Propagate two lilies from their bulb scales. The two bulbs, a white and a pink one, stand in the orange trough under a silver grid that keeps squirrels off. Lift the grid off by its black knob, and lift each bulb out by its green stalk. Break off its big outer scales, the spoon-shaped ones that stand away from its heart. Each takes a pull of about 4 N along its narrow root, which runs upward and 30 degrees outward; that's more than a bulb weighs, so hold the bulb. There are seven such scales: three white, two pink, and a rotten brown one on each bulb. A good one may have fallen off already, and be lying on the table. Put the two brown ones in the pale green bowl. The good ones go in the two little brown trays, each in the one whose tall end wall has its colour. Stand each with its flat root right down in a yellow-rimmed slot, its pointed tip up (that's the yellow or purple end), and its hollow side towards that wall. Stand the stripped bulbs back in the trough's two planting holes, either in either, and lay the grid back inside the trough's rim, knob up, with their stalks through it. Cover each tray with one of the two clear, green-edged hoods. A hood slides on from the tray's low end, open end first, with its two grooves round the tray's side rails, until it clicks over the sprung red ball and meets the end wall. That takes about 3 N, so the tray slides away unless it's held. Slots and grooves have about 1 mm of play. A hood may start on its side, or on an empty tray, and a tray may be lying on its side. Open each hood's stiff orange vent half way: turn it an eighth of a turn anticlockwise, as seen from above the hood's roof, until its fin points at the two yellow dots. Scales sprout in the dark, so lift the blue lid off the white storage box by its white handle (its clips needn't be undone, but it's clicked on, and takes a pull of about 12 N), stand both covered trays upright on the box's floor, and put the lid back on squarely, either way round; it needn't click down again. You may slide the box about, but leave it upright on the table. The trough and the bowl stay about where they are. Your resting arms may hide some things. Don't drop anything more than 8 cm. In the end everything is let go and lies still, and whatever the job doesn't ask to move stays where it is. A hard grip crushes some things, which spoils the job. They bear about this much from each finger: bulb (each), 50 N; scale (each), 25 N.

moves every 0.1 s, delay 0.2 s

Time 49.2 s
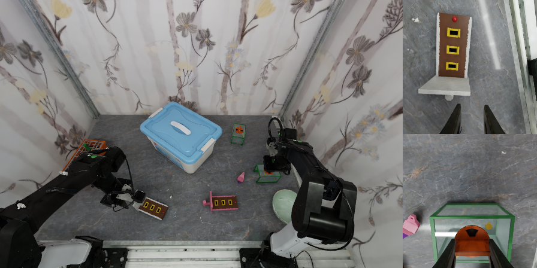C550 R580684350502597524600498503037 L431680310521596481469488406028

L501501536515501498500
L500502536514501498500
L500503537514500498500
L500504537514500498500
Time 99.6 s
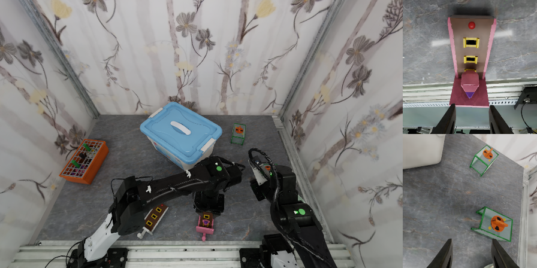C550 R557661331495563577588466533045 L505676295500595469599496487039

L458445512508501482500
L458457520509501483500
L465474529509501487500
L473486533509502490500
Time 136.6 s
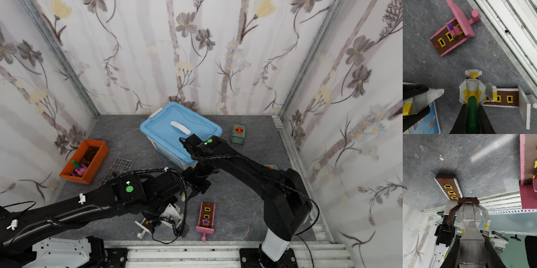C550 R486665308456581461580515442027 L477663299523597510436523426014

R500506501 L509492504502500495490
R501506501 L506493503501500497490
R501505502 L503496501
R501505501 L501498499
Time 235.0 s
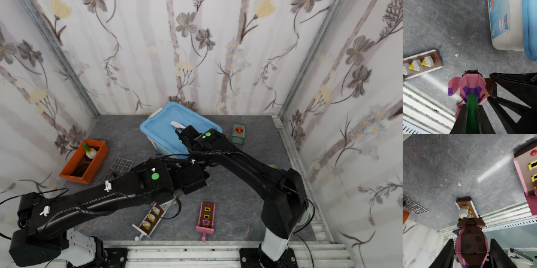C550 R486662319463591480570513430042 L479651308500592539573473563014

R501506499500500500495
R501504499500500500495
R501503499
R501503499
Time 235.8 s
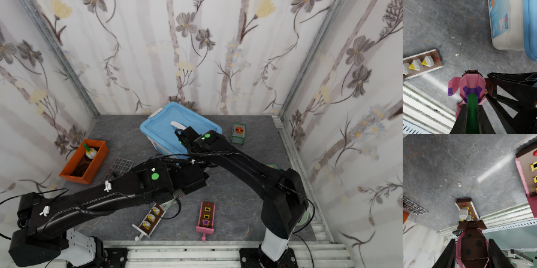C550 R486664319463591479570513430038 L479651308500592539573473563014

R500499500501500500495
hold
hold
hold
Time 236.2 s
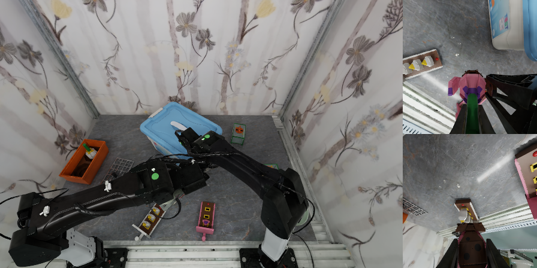C550 R486665319463591479570512430032 L479651308500592539573473563014

R501498501
R501498501
R501498501501500500495
R501499501501500500495
R501499501500500500495
hold
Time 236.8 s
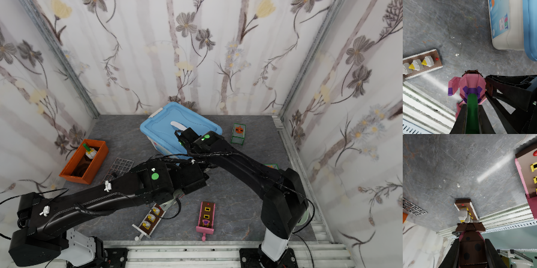C550 R486665319463591479570512430029 L479651308500592539573473563014

hold
R501498500500500500506
R501499501
R500499501
R500498501
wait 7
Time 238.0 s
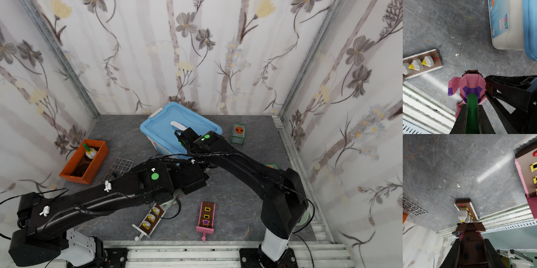C550 R486664319463591479570512430028 L479651308501592539573473563014

hold
R501495502
R503491502
R504487502
R505484502 L499502500
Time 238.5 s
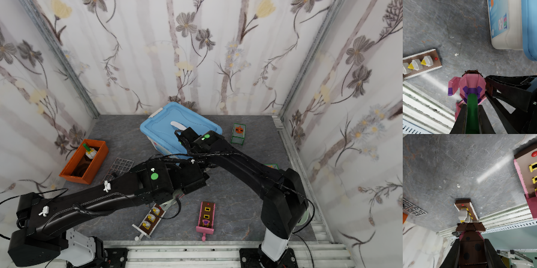C550 R486664319464591480570512430028 L479651308501592540573472563014

R506482503 L498504499
R505481502500499503500 L496506498498500504490
R503486500499498503500 L495507497497500505490
R504495497 L498505499498500503490
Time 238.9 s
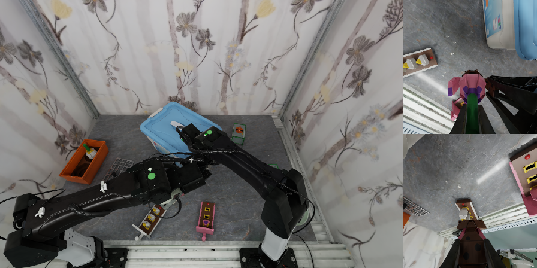C550 R487660321464591481570513429028 L480650309504591541572469562014

R503499495 L502502501
R502501496 L503499502
R501501497 L503498502
R501500498 L503498502
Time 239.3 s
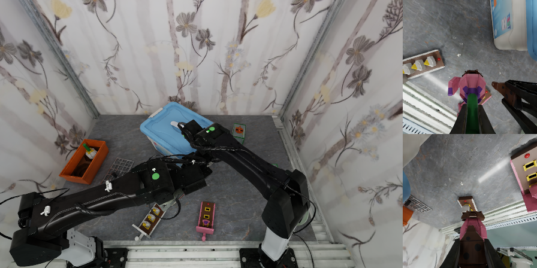C550 R488657321463591481570514430028 L478652308499592538573474563014

R501501498 L503498501
L503498501
L503498501
L502498502
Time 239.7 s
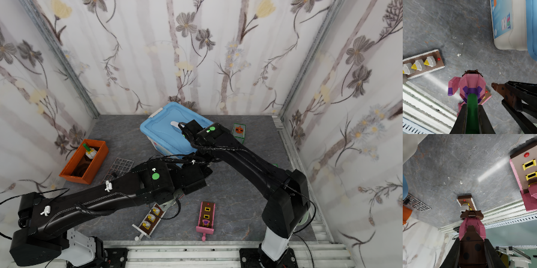C550 R488657321463590480570514430028 L478652308499592538573474563014

L502498501
L501498501
L501498500
hold
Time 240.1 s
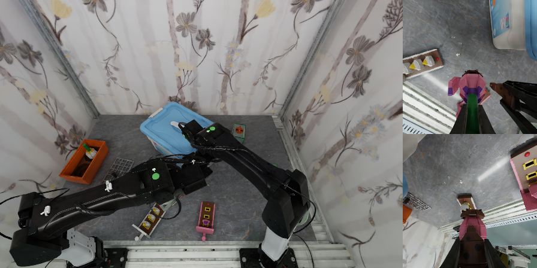C550 R488657321462590480571514430028 L479652308500592539573474563014

hold
hold
hold
hold
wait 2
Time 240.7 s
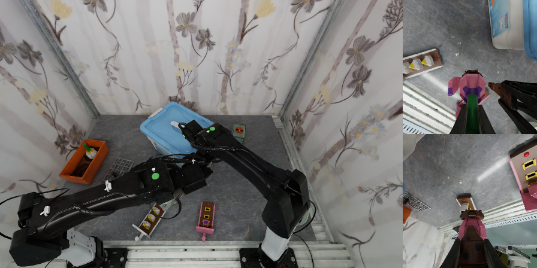C550 R488657320463590479571513430027 L479651308501592539573473563014

hold
R513502509504498499500 L496493498501505500490
R525504517508495498500 L493486497501511499490
R531504520510493498500 L491482496501513499490
R535504521512490497500 L490482494501515500490
R537504519512488496500 L490487494500516502490
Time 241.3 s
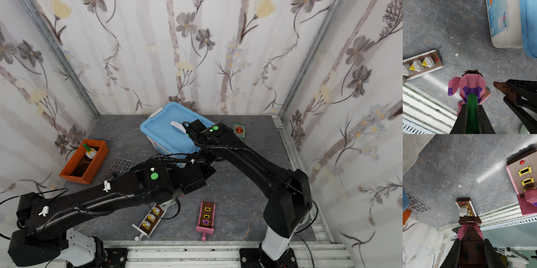C550 R493658323463591481571514431027 L479650308502592539576473559014

R541506519512487495500 L490493494498518505490
R530505513509489495500 L491497495498514505490
R531505511509488495500 L490497494498514505490
R534505510510487494500 L490495493499515504490
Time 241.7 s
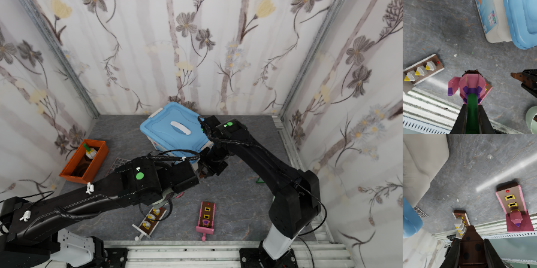C550 R504660330466593487576519438027 L477646307507592539584474547014

R542506511510486494500 L489494493499517504490
R533503510508489495500 L490496494499513503490
R533503509508488494500 L489498494499514504490
R536505507508486493500 L489499493498515505490
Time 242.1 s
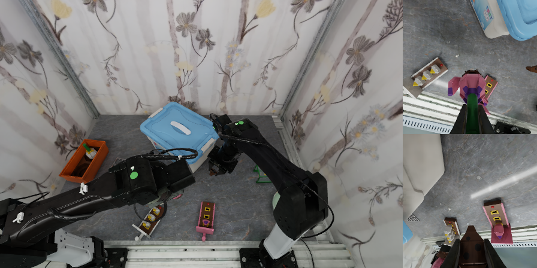C550 R515661333470595492582521447027 L475644306509592537591477535014

R543506506508485492500 L489498493498517506490
R534504505506488493500 L490498494499513504490
R534504503506487493500 L490497494499514504490
R536504501505485493500 L490496493499516503490
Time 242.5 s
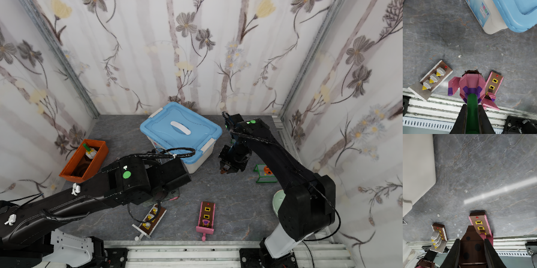C550 R526663336475597495588520457027 L473643305510593535596482523014

R543506499505484492500 L488496492499518504490
R535503501505488493500 L490497493499514503490
R534504498504486492500 L490498493499514504490
R536504496503484492500 L491499493500515504490
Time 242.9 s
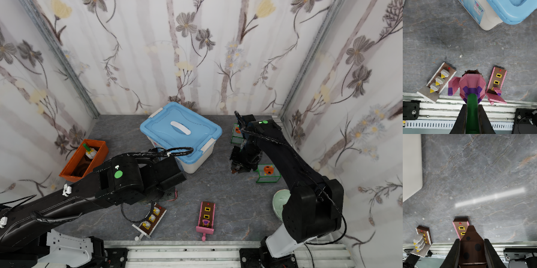C550 R538664337481598497593517467027 L471641304512593533598484509014

R543505493503483492500 L490498493500517504490
R535503495502487493500 L491498494500513503490
R534503492501485493500 L490497493500514503490
R534503490501483492500 L490498493500515503490
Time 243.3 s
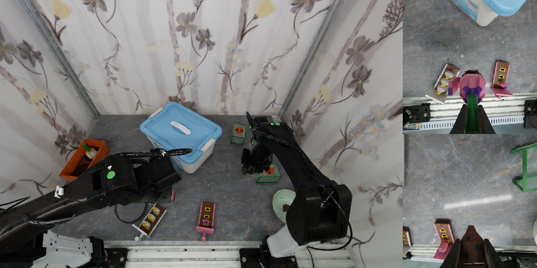C550 R549666336486599499597513478027 L469640303513594532599488495014

R541505486500482492500 L490497492500518503490
R533503489500486493500 L491498493500513502490
R532503487499485493500 L492498493500514502490
R533504484498483493500 L492499493500516503490
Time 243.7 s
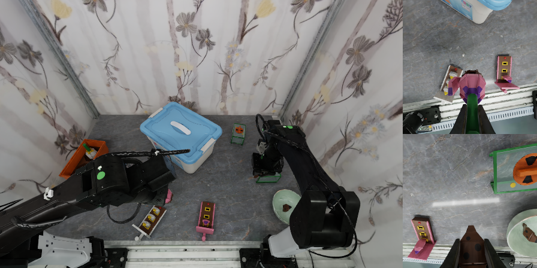C550 R561667333492600499599508490027 L467638302515594531598490482014

R538505479496481493500 L491499492500518503490
R542504475495481493500 L490497491501519503490
R540504473495479493500 L490497491501520503490
R537504472494479494500 L490497491501520503490
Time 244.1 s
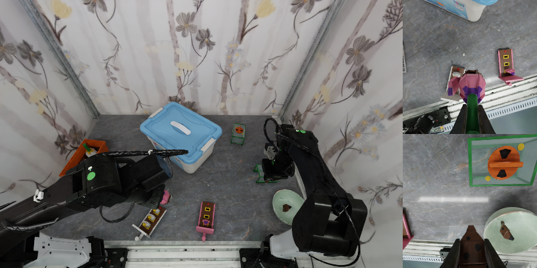C550 R572668328498600497600502503027 L465637301517594529594493468014

R534505470493478495500 L491498491501520503490
R533507468492478495500 L491499491502521503490
R529508470491479496500 L492499491502520502490
R523518476493482497500 L493501492502521503490
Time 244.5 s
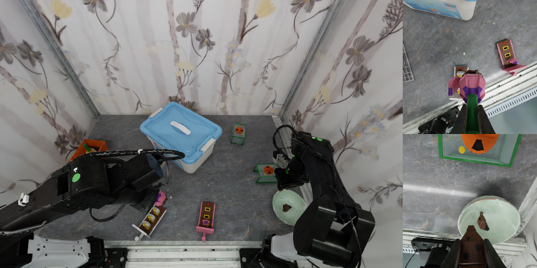C550 R584669320503600493598498518027 L462635300520594528587496451014

R517529482494485498500 L496502493502523503490
R511528488496489498500 L498503494502519502490
R509527497499492498500 L501506495502521503490
R508526505501495498500 L503508496502523502490
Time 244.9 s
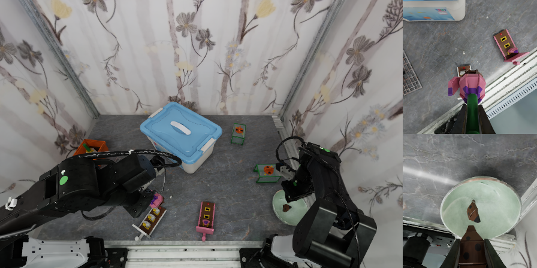C550 R590676311506599485595499532027 L460634299522594526576501435014

R506525505501497498500 L507512499503526502490
R505522505 L511514501503528502490
R505517505 L515515502504529501490
R504514504 L517515503505530500490
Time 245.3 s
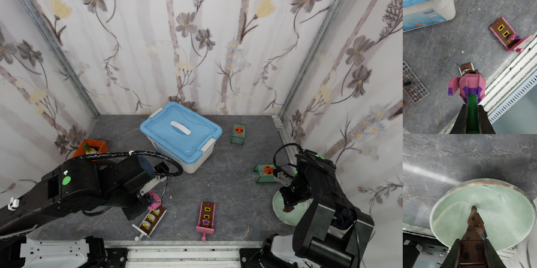C550 R591683310507599486593498537027 L459637299521595522560505420014

R503510502498499499516 L518517503505530500490
R502507501498499500516 L518516503505530499490
R502506500497499500510 L518516504505530499490
R501506499497499500500 L518516504505530499490
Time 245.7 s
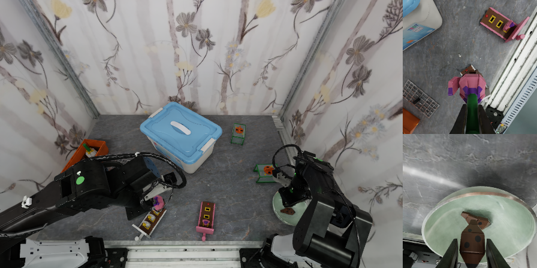C550 R591686311508599488593497537042 L462643300521596519533511406014

R501506498497499500500 L518517503505531498490
R501505498497499500500 L518518503505531498490
R501504498 L518519503505531498490
R501503499 L518518503505530498490
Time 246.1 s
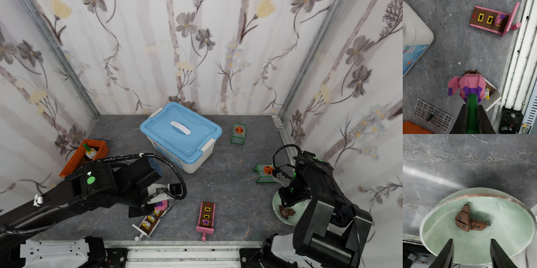C550 R592686311509599488593497537043 L464647302523596517509515402014

L518519502505530498490
L517519502505530497490
L516519501505530497490
L515519501505530497490
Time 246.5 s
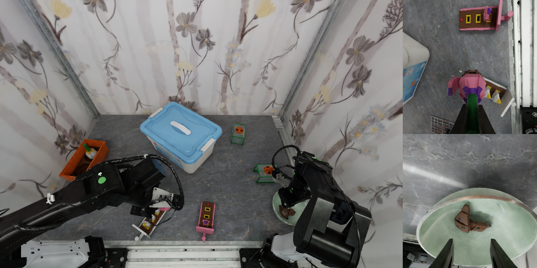C550 R592687311509599486592497538043 L467652303525596514482519404014

L514513500504523496490
L514512500503521496490
L513511500503520495490
L512512500502518496490
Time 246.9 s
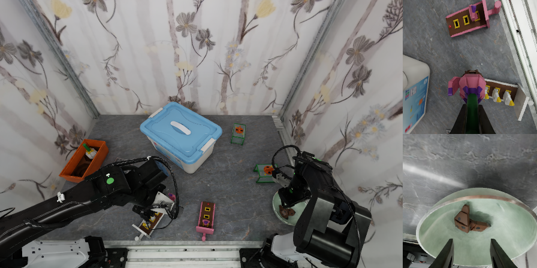C550 R592687311509599486592497538043 L470657304527596512457524413014

L511513499502517496490
L511511498502516496490
L510510498501515496490
L509509498501513496490
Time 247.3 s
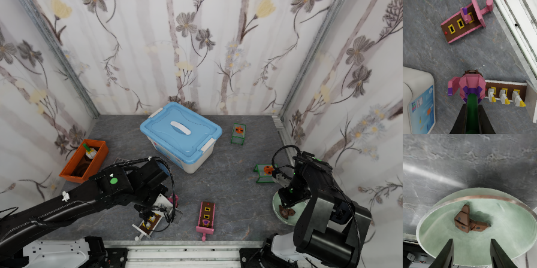C550 R592687311509599486592497538043 L471660305528595512445526421014

L509509498500512495490
L509509497500511496490
L508507496499508496490
L508504496499506496490
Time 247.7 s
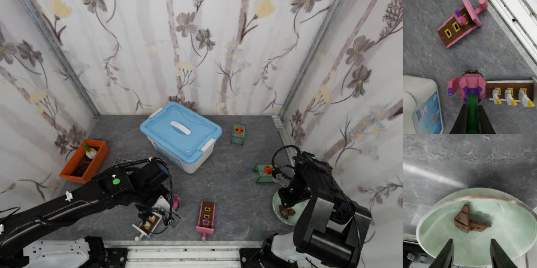C550 R592687311509599486592497538043 L472662305530595511437528428014

L508504496498504496490
L507504496497503496490
L507504496497502496490
L506503496497502497490
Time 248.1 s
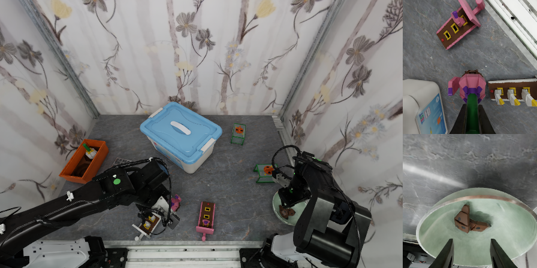C550 R592687311509599486592497538043 L472662305531595511433529431014

L504502498498501497490
L502501499
hold
hold
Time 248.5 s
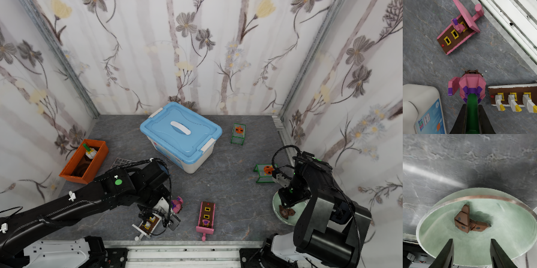C550 R592687311509599486592497538043 L474663304533594508433529432014

hold
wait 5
R499484501502500499500
R500469502504501498500
R487455501505505500500
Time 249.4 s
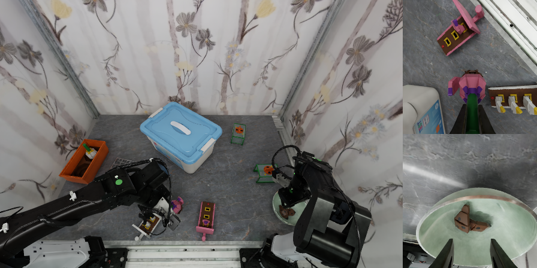C550 R592687311509599486592497538043 L474664304534594507433530432014

R475445502507509501500
R461454498506514504500
R453466494504518507500
R453476492502520508500
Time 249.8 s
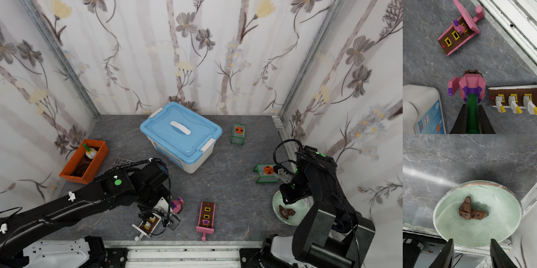C550 R589676312510599490593495536043 L474663304534594508433530432014

R453481501501522509500
R454482510502524509500
R460484514502523508500
R460487518500524508500
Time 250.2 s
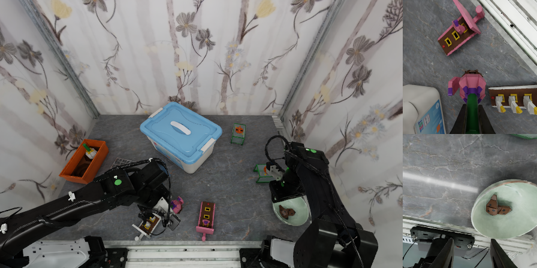C550 R575671310502599490597501523043 L474663304534594508433530432014

R459490521499524509500
R458491523499523509500
R456491523498523508500
R455491523498522508500
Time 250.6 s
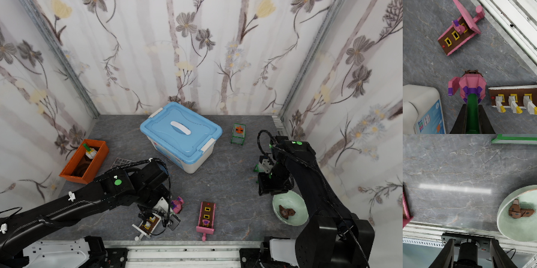C550 R561669316492599488600508503043 L474663304534594508433530432014

R453491524497522508500
R466492518499518506500
R464492517498517506500
R461493515497517506500
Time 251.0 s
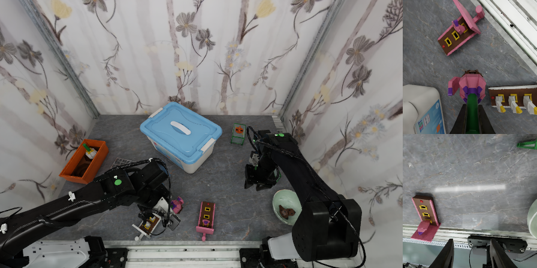C550 R549668320486598485599513489043 L474663304534594508433530432014

R452493517496518507500
R463494514497515506500
R462493511496516505500
R459492510495516505500
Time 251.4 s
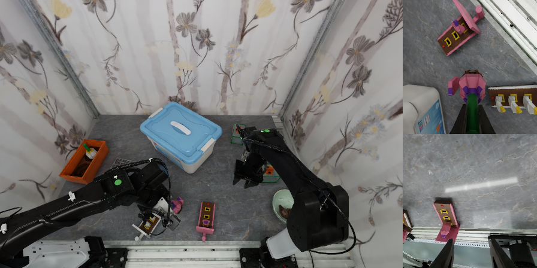C550 R538668323480596482596515476043 L474663304534594508433530432014

R451492509493516505500
R461494508495514505500
R461494505493515504500
R459494503492515504500
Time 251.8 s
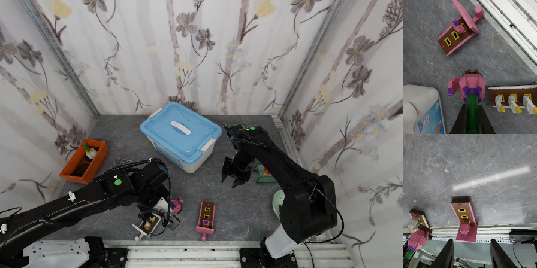C550 R526668324476594477592515465043 L474663304534594507433530432014

R450493501491515504500
R460494501493512504500
R461494499492513503500
R459494497491514502500
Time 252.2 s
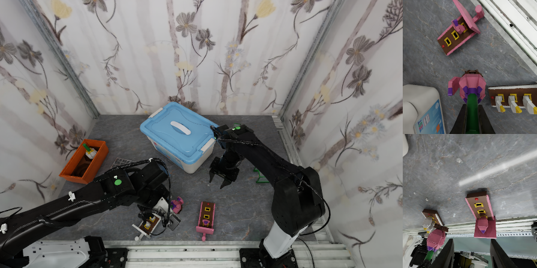C550 R514669322472592472588513454043 L474663304534594508433530432014

R452494495489514501500
R460495495491511502500
R464495494491512501500
R468494493491512501500
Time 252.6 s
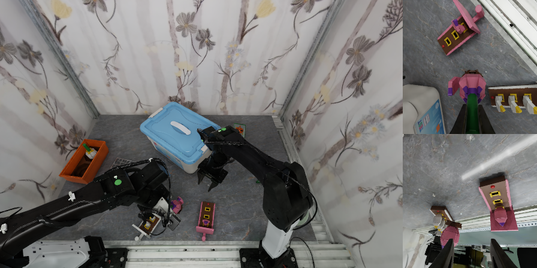C550 R503669320470589465583507445043 L474663304534594508433530432014

R467494493492511501500
R469494494493508501500
R474494495494508501500
R478494497495507501500
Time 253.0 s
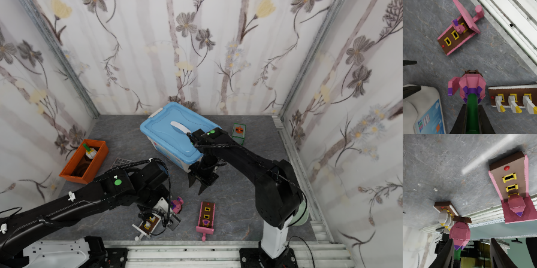C550 R494670316468586460578500438043 L474663304534594508433530432014

R481494497495506501500
R484494499497505501500
R485494499497504501500
R486494498497504501500
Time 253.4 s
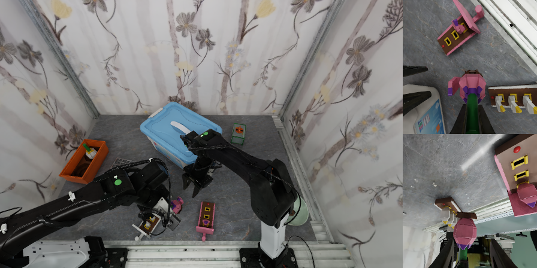C550 R489670314467584457575496434043 L474663304534594508433530432014

R485495498497503501500
R485495496497503501500
R486495497497503501500
R488494499498503502500
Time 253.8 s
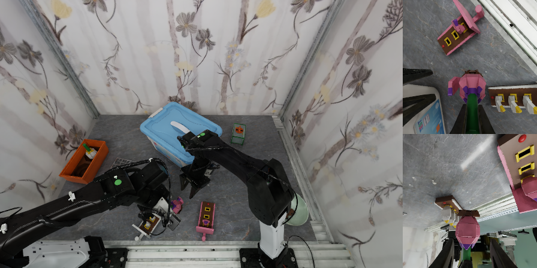C550 R487670313467583456574494433043 L474663304534594508433530432014

R490494501499503502500
R492494502500502502500
R492494502
R492494502
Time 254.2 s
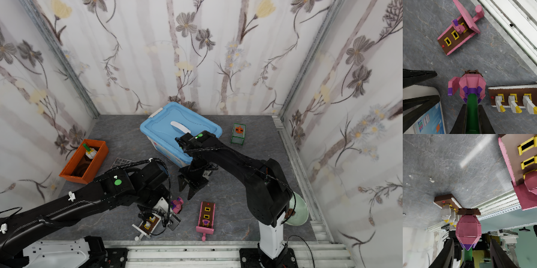C550 R486670312467583455573492432043 L474663304534594508433530432014

R492494501
R494495501
R496498500
hold
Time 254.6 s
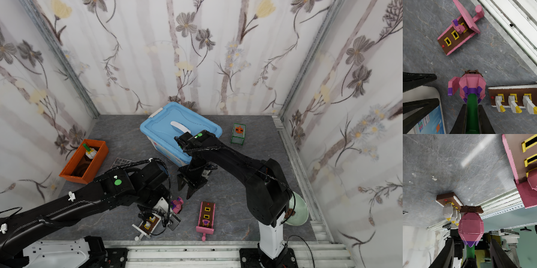C550 R485669313466583455573493432043 L474663304534594508433530432014

hold
hold
hold
hold
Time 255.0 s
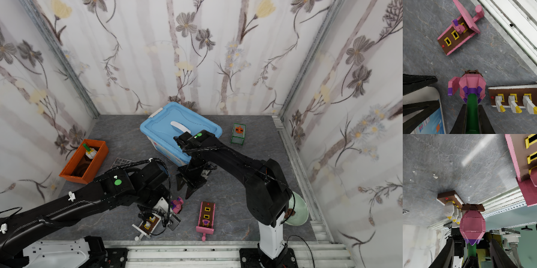C550 R484669313465582455572493431043 L474663304534594508433530432014

R496504495501500502500
R493508490501499504500
R492510486501499505500
R495506488501500505500
R496502494502501504500
R498498498502501503500
